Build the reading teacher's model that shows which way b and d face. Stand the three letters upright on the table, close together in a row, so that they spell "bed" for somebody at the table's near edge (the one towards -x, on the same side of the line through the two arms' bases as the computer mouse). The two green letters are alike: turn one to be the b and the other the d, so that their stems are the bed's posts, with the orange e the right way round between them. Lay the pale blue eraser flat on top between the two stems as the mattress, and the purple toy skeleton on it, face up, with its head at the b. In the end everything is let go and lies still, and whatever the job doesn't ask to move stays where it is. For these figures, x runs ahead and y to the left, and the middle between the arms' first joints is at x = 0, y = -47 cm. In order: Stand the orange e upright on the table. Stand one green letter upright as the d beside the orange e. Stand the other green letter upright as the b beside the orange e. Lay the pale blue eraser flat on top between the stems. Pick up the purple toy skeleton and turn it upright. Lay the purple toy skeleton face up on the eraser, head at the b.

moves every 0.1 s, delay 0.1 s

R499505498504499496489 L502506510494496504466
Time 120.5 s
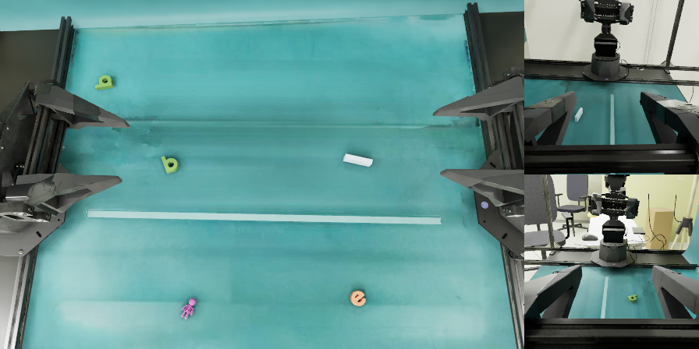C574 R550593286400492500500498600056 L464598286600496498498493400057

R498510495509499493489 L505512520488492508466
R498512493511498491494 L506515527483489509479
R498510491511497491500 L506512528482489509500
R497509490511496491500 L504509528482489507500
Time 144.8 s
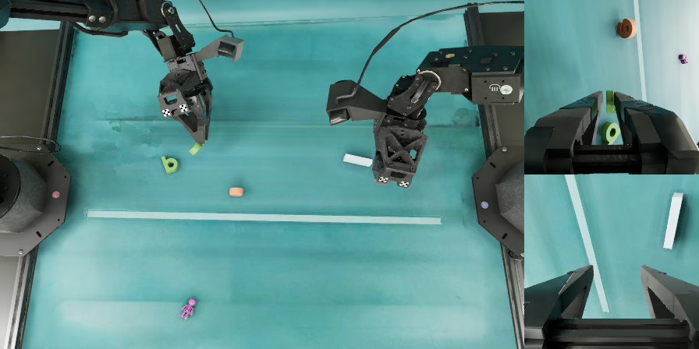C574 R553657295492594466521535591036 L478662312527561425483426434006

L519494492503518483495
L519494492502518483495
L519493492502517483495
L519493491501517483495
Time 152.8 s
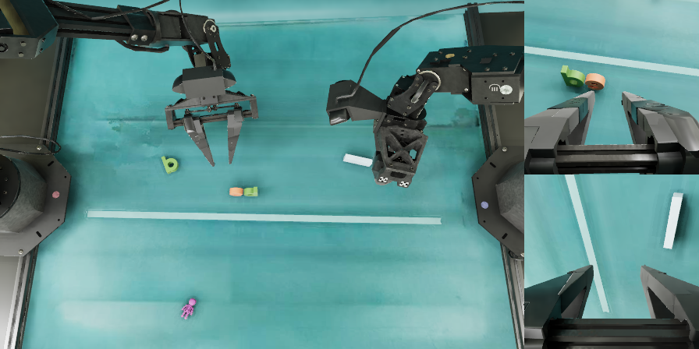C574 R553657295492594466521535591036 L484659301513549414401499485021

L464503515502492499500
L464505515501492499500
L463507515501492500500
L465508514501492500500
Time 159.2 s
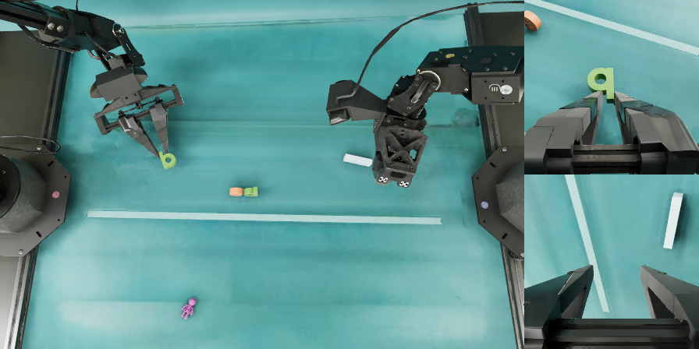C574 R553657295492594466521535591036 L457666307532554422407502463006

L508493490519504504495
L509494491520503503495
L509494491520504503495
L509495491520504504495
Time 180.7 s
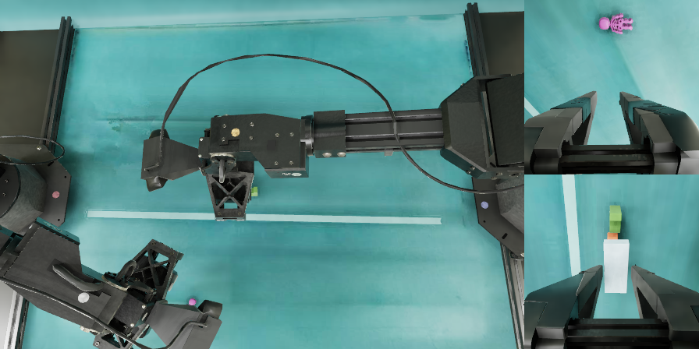C574 R491660291498600501500499600019 L462658246499600500455500411017

R503519501500501497500
R504519502500501497500
R504520502500501497500
R505520502500501497500
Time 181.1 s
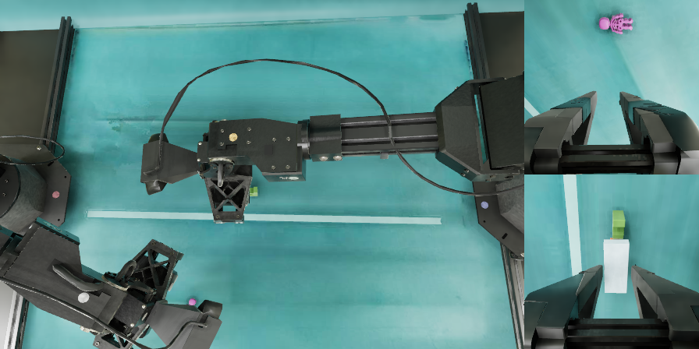C574 R491662291497600501500499600019 L462658246499600500455500411017

R505519502500501497500
R504518502500501497500
R505517502500501496500
R505514502500501497500
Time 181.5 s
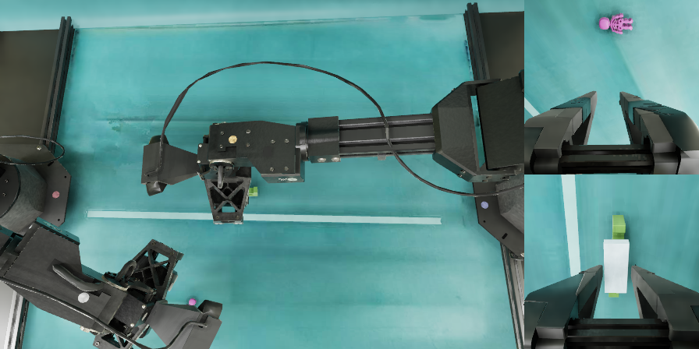C574 R490664291497600501500499600019 L462658246499600500455500411017

R505512501500501497500
R505512502500501497500
R505512501500501497500
R505510502500501497500
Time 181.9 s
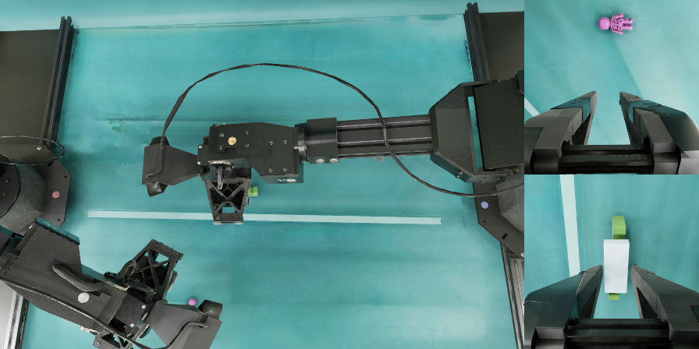C574 R490666291498600501500499600019 L462658246499600500455500411017

R504507502
R503504502
hold
hold
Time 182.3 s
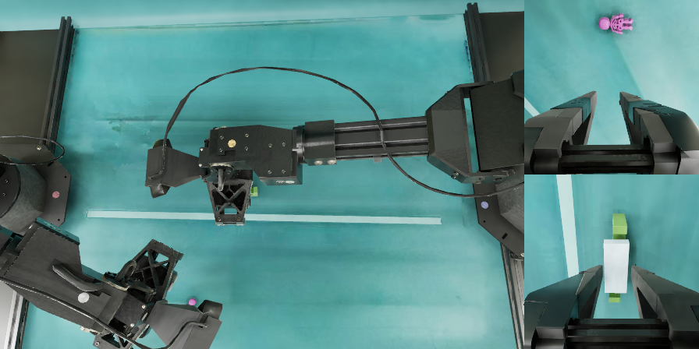C574 R491668291500600500500500600019 L462658246499600500455500411017

hold
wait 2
R500499500500500500514 L500500500500500500535
R499497500500500500514 L501500500500500500535
R499497500500500500509 L500500500500500500522
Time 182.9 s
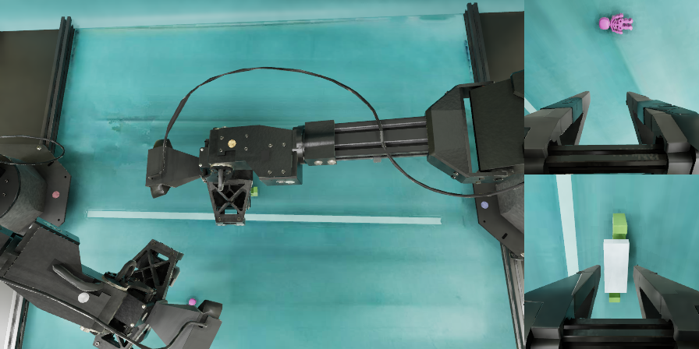C574 R492668291500600500500500600027 L462658246499600500455500411039

R498496500
R496488501500500502500
R494480501500500503500
R494471501500500504500
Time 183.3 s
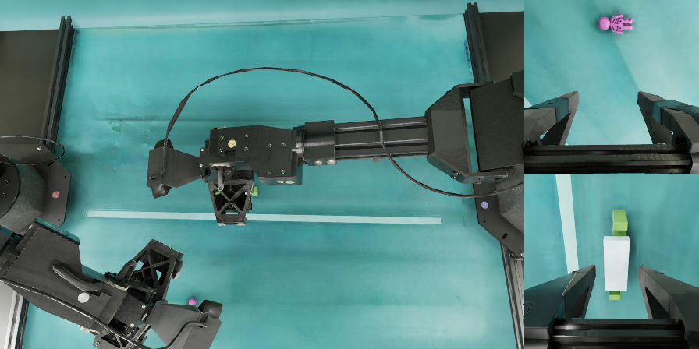C574 R492668291501600500500500600032 L462658246499600500455500411051

R494464501500500504500 L501500500
R495466498502501512500 L501500500
R496472495505502520500 L502500499
R498479492505502524500 L502500499
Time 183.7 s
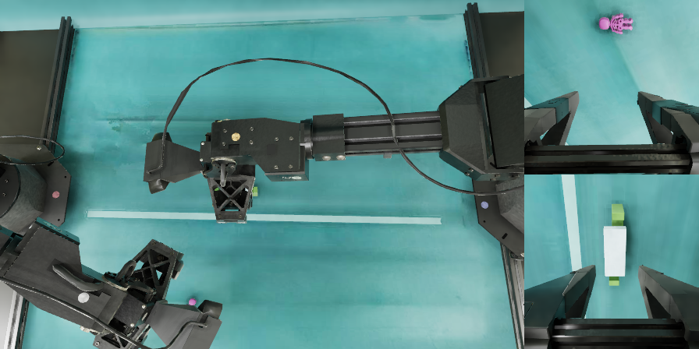C574 R492661291496600502502498600032 L462658246499600500455500411051

R500483487504500525500 L503501498
R502485486503499525500 L503501498
R502485487502498526500 L504501498
R502485488500497526500 L505502497
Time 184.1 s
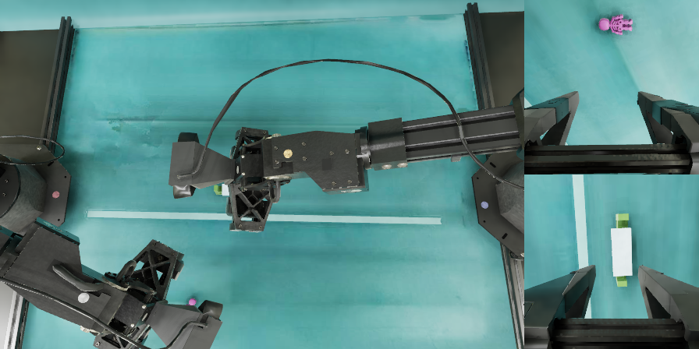C574 R493658288468595507505495600032 L462658246499600500455500411051

R502486487499497525500 L504502497
R503488486497497524500 L504503497
R503489485496496524500 L505502497
R503489485495496524500 L505503497
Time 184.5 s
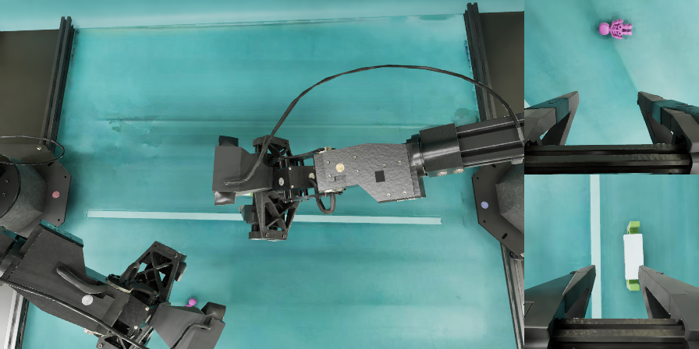C574 R495655284443582504504498600032 L463658245499600500455500411051

R503490484493495524500 L506503496
R504491483491494523500 L506504496
R505491484490495522500 L507504496
R506492485490493521500 L507504495
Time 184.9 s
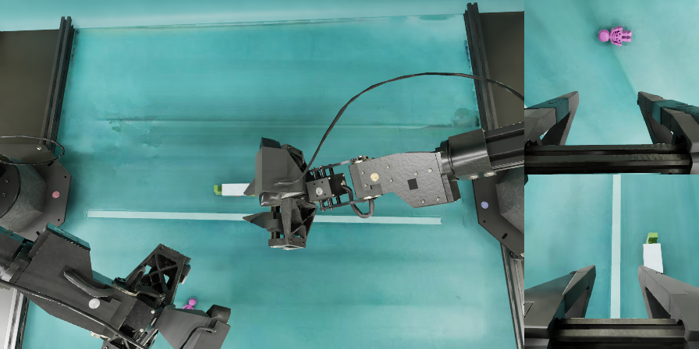C574 R496654279423563495500508600032 L464659245499600500455500411051

R506493487488494520500 L508505495
R506494490486494519500 L508506495
R506499489485494517500 L508506495
R506502490484494516500 L509507494
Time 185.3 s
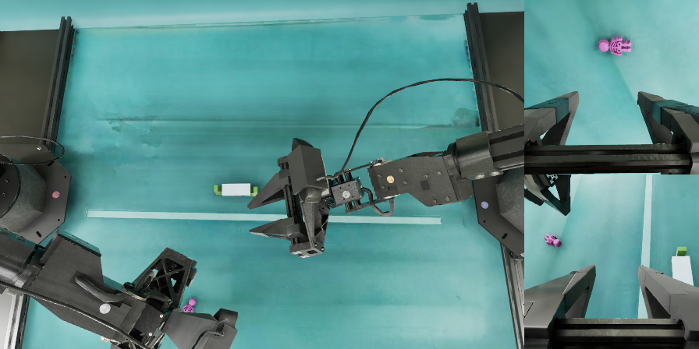C574 R499651274410538479487524596032 L467661243499600500455500411051

R507502490483494515500 L509507493
R507502491484494513500 L510507494
R506502493486495511500 L509507494
R505504495488496508500 L507507495
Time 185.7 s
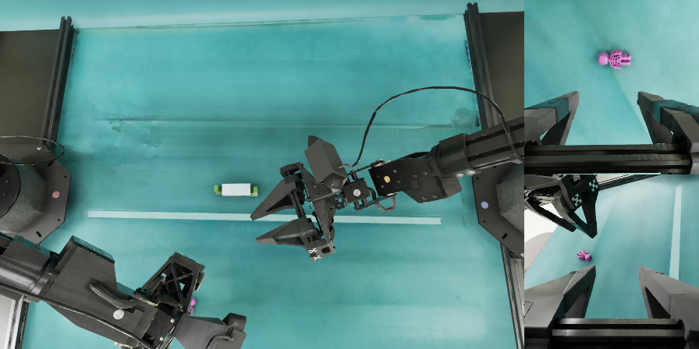C574 R500651270407519468476537590032 L469662242499600500455500411051

R504504496489496507500 L507506495
R504504497490496507500 L506507495
R503502497490496507500 L506508495
R502502498492497506500 L505506496
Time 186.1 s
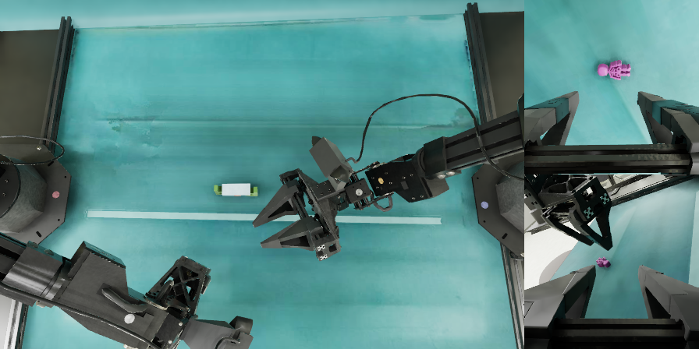C574 R502652269408506461468547583032 L471665241499600500455500411051

R500500500495498504500 L504504497
R499500501498499502500 L503502497
R498500501 L502501498
R498500502 L501501498
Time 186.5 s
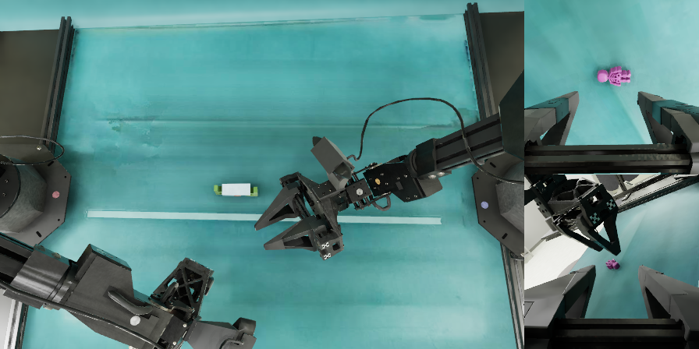C574 R502652268409501458464550579032 L472665240499600500455500411051

R498500501 L501501498
L501501498
L501500498
hold
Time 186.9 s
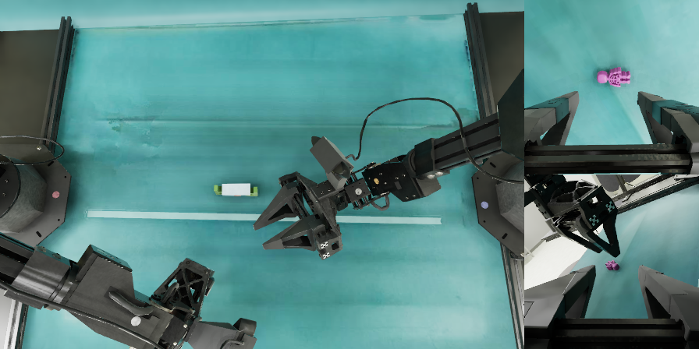C574 R502652268409500458464550579032 L472666240499600500455500411051

hold
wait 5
L499507499501502500500
L497513499501504501500
L497512499501504501500
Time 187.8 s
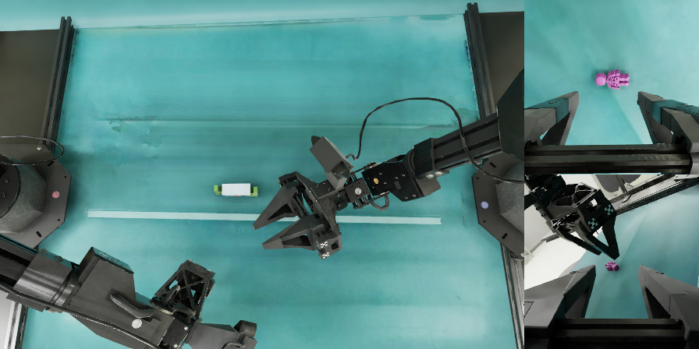C574 R502652268409500459464550579032 L472667239499600500455500411051

L497511501
L496511502
L496509503
L496510503
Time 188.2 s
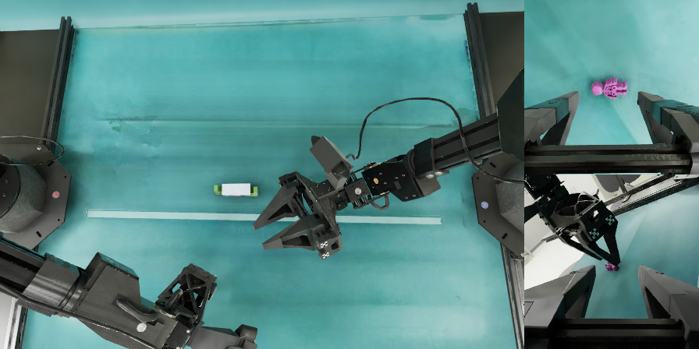C574 R502652268409500459464550579032 L472670239499600501453500412051

L496511503
L495510504
L496510503
L497510502
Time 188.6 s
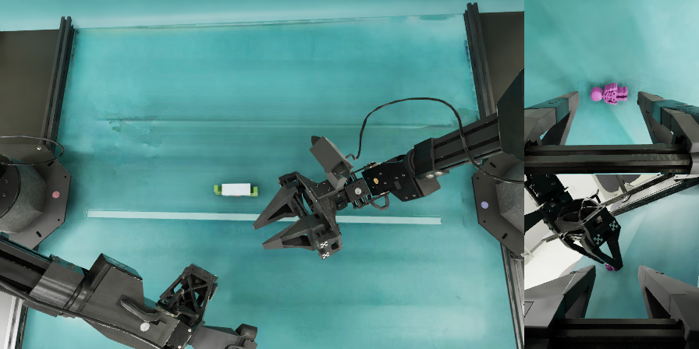C574 R502652268409500459464550579032 L472672239499600501453500412051

L498508502
L498505502
L498503502
L498501502
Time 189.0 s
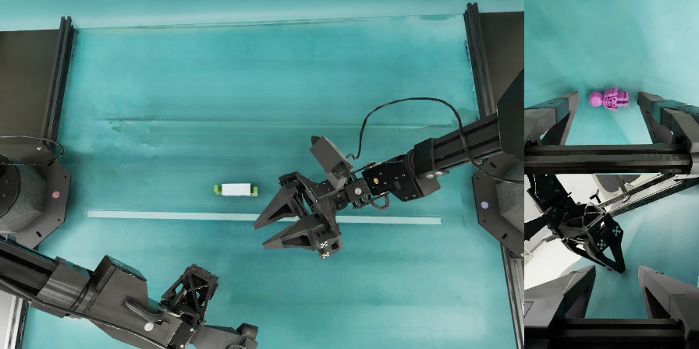C574 R502652268409500459464550579032 L472674239499600501453500412051

L498501502
L498501502
L498501502
L498501502
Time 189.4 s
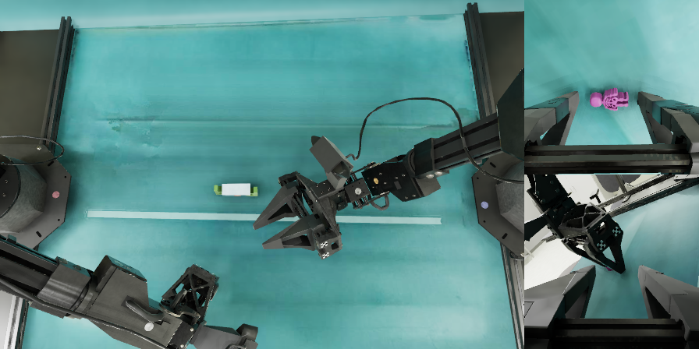C574 R502652268409500459464550579032 L472674239499600501452500412051

L498501502
hold
hold
hold
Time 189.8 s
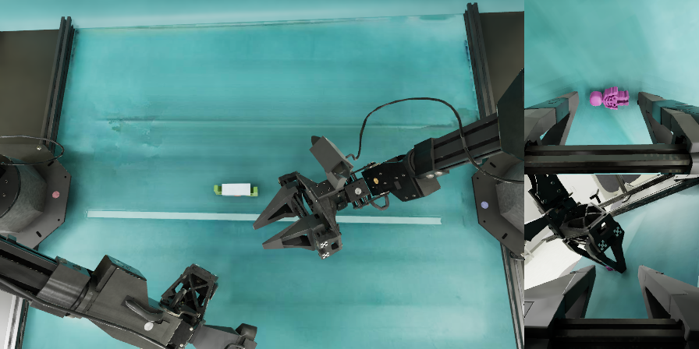C574 R502652268409500459464550579032 L472674239498600501452500412051

hold
R508489498500500500506 L500500501500499499471
R514478498500501500506 L500500501500499499471
R501475491 L501500500500500499483
R484481484
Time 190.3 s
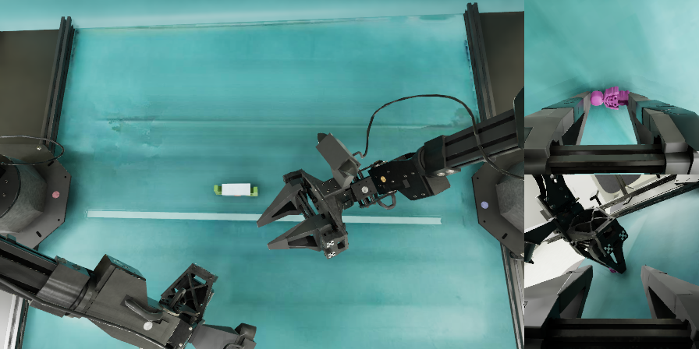C574 R504648268409500459465550579037 L472675239499600501452500412028

R485490484
R491492490
R497494497 L500500500500499500506
R498494499
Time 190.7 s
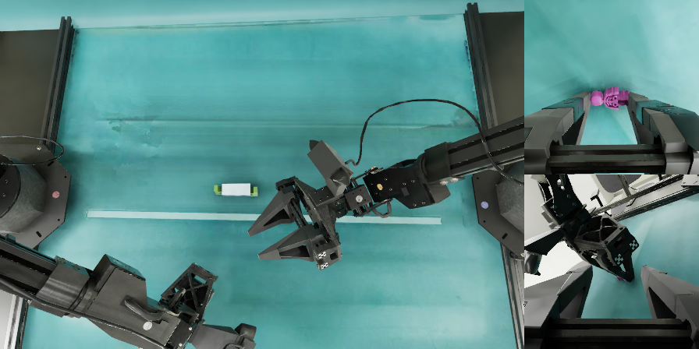C574 R500646264409501459465550579037 L472675239499600501452501412028

R498494499 L502485498499500499500
R498494500 L504470497498500498500
R499494499 L504470497
R499496499 L509474499502500491500
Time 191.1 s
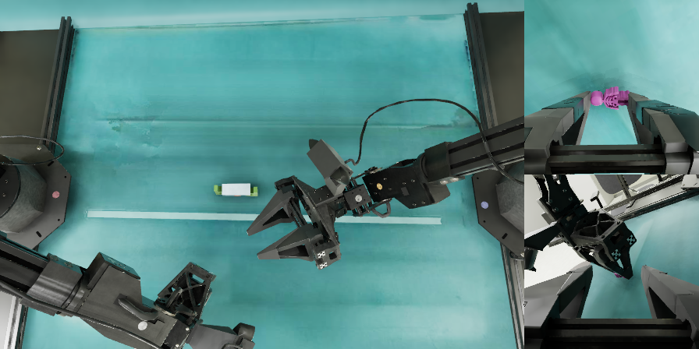C574 R500645265409501459465550579037 L471671239499600501452501412028

L510480503507501484500
L510481505509503480500
L507482505510504480500
L507483507510503480500
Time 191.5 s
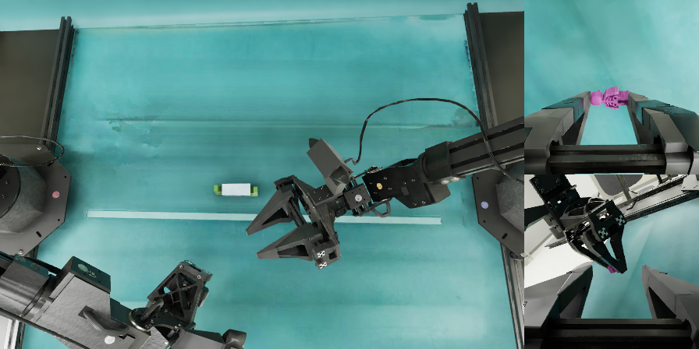C574 R500644265409500459465550579037 L474664241517598510454516413028

L507484507511503480500
L507485508511504480500
L507485508511504480500
L507485509511504480500
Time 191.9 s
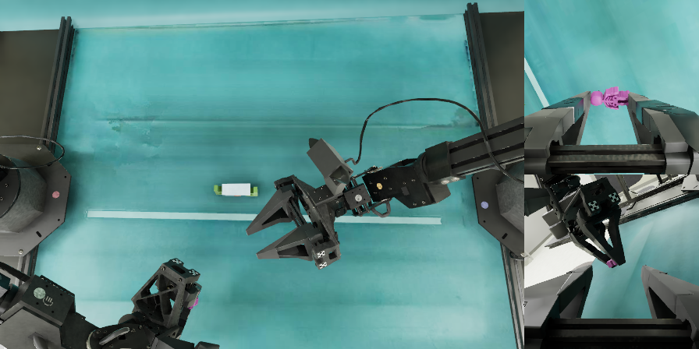C574 R500644265409500459465550579037 L477659245540589522459538417028

L507486509512504480500
L508486510512503479500
L508486510512503479500
L509487511513503480500
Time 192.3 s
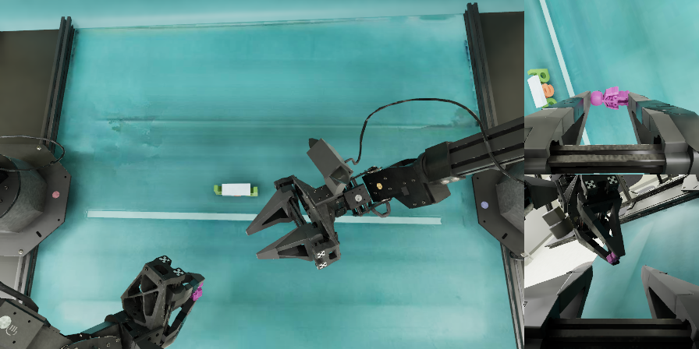C574 R500644265409500459465550579037 L479655248561573531469557424028

L510488512513503480500
L511490512514502480500
L511491512514502480500
L512491512514502480500
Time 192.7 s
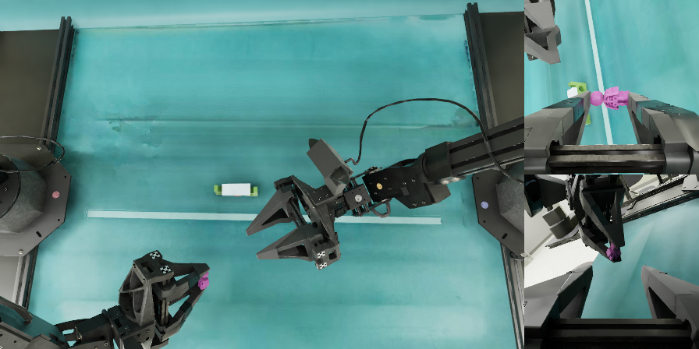C574 R500644265409500459465550579037 L482651252577551538484573433028

L513491513514502480500
L514492513514502481500
L514493513512502483500
L513495512509501486500
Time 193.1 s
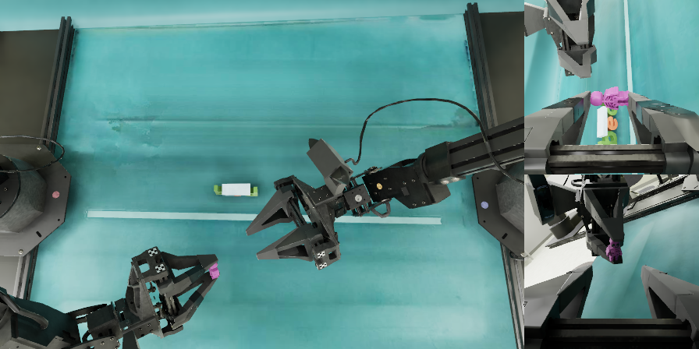C574 R500644265409500459465550579037 L487647256587526541501583445028

L511496511508500489500
L509497509507500491500
L508497508505499492500
L507497507504499492500
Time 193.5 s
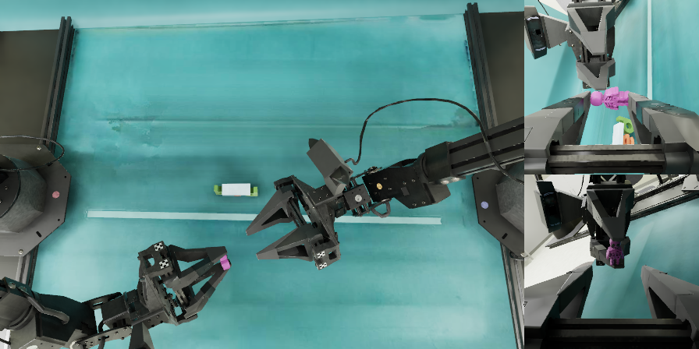C574 R500644265409500459465550579037 L491646259590512541511587451028

L507497507504500493500
L507497507505500493500
L506498506504499494500
L503498504502499496500
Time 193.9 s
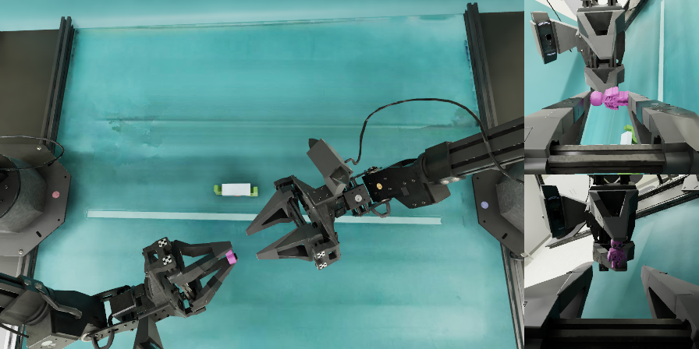C574 R500644265409500459465550579037 L493645261591503541517588455028

L502499502
L501499501
hold
L501499502
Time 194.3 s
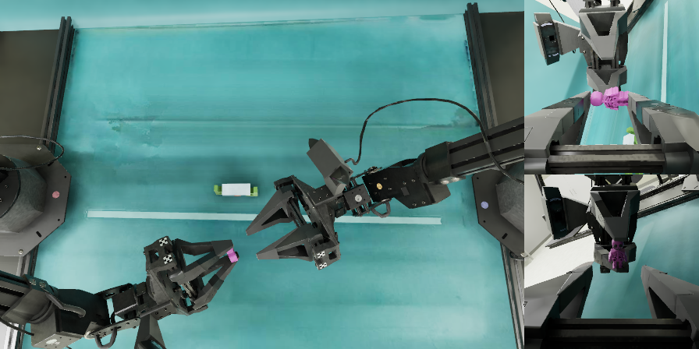C574 R500644265409500459465550579037 L493645261591502541518588456028

hold
hold
hold
hold
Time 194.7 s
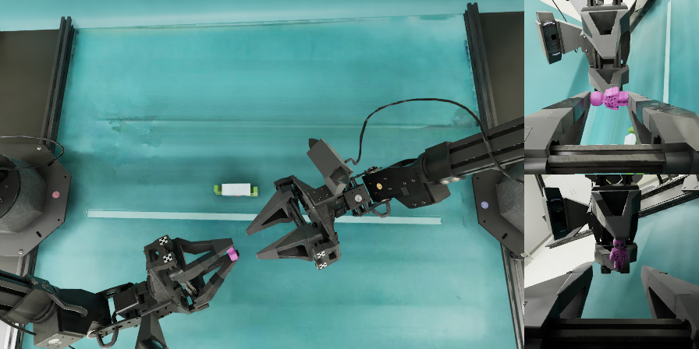C574 R500644265409500459465550579037 L493645261591501542520588456028

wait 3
R494503497
R489505495
R487508492
R492508494
R493507496
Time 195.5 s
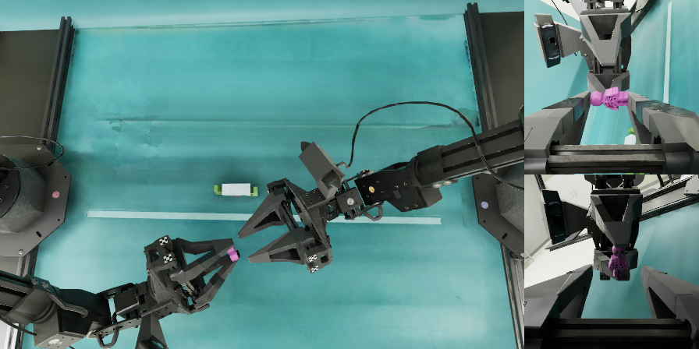C574 R496644263409499459464549579037 L493645261591500542520588456028

R492506496
R492506496
R493506495
R493505496
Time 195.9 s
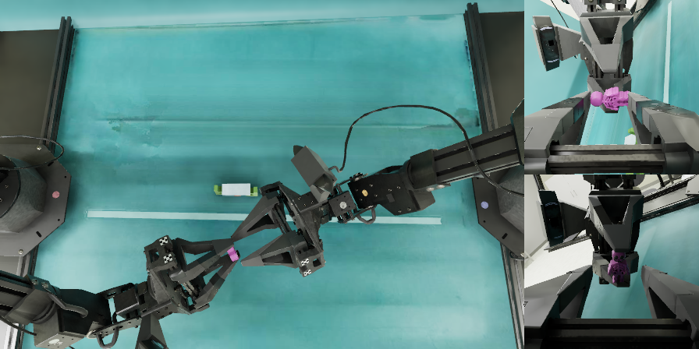C574 R494644262409499459464549579037 L493645261591500542520588456028

R492505495
R494506496
R497506497
R499505499
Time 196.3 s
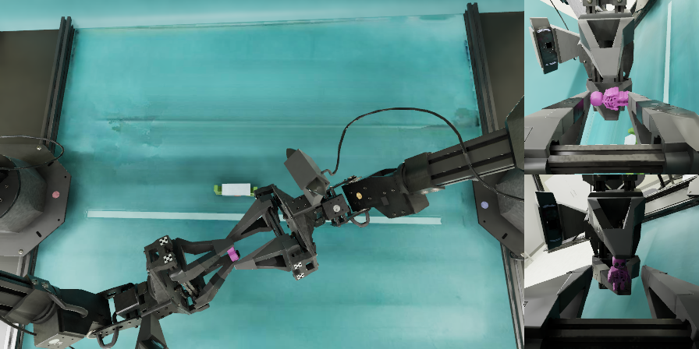C574 R491644261409499459464549579037 L493645261591500542520588456028

R500505499
R500505499
R500504499
R500503499
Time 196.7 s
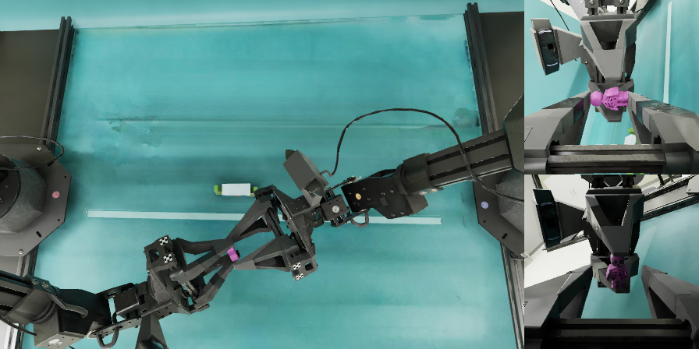C574 R491645261409500459464550579037 L493645261591500542520588456028

hold
hold
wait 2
R500500500500500500471
R500500500500500500471
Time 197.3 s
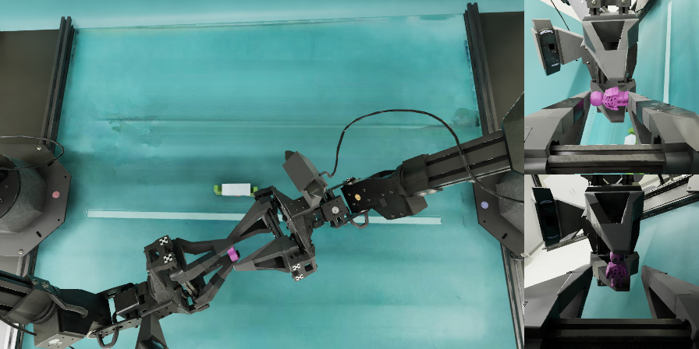C574 R491646260409500459465550579031 L493645261591500542520588456028

R500499501500500500484
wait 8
R500500499
hold
hold
hold
hold
L500500500500500500519
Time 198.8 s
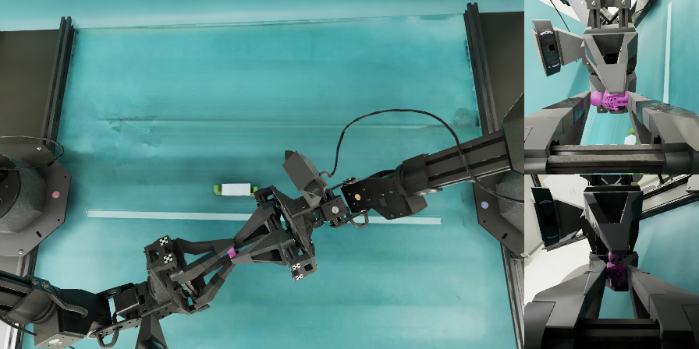C574 R491646261409500459465550579012 L493645261591500541520588456028

L500500500500500500519
L500500500500500500512
hold
hold
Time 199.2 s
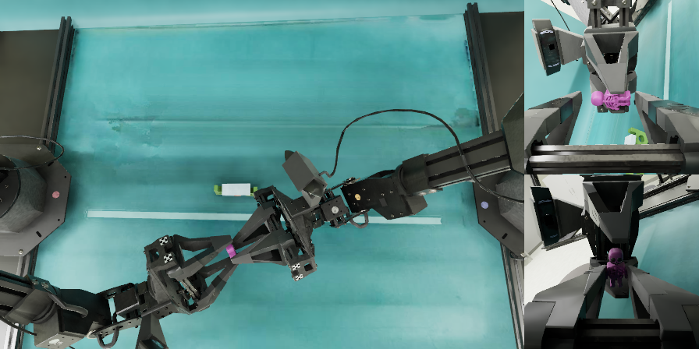C574 R491646261409501459465550579012 L493645261591500542520588456045

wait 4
R508498504 L492499496
R515496508500500501500 L485499492
R514498511505503497500 L473498487
R508500514511506492500 L464497483
R503502513511506492500 L469496486
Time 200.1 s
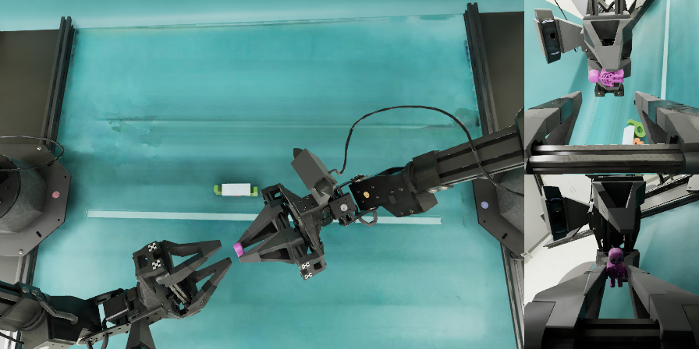C574 R494644262408503460466548581012 L488645259591501542520588457045

R503504513512506490500 L481493497
R503506513514507488500 L491489509
R503506515516507485500 L496491510
R504507514516507484500 L498495507
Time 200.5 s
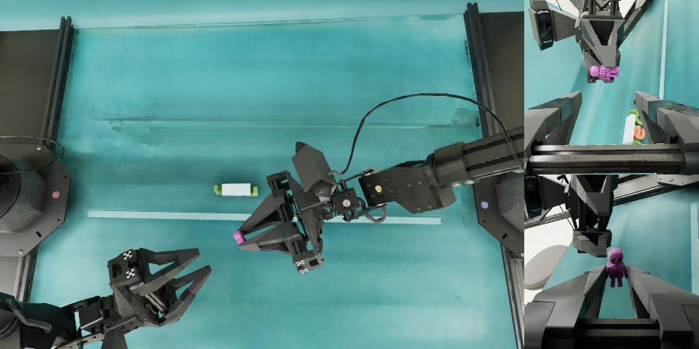C574 R494645266407520469478537590012 L482643257591500542520588457045

R503507514515506483500 L498497503
R501506514515506483500 L498498502
R499504515514506483500 L498498502
R499504516513506483500 L499499501
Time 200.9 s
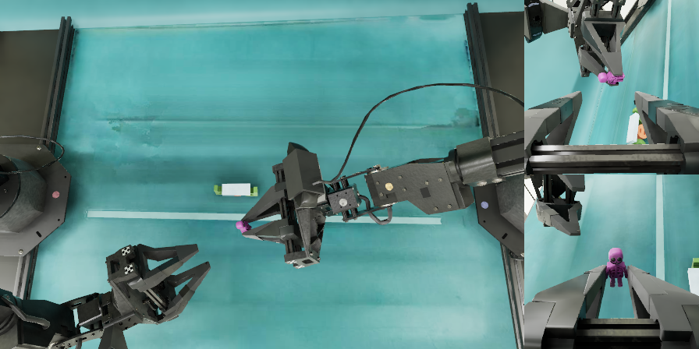C574 R496648271412544482492522597012 L481643258591500542520588457045

R500504516511505482500
R500505516510504480500
R499504516510504480500
R499505515508503479500
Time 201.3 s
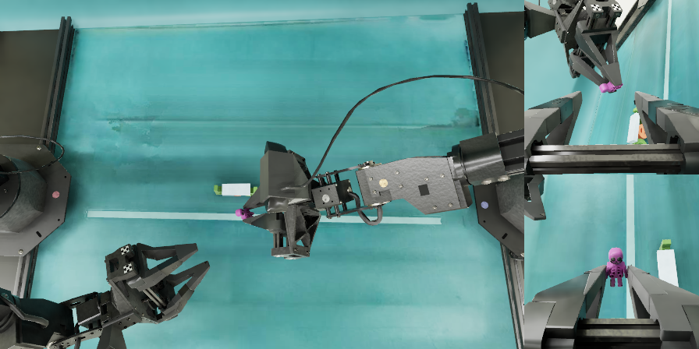C574 R496650277424565495501509600012 L481642258591500542520588456045

R500508515506502478500
R501510515505503477500
R501512517504503477500
R500512519504503477500
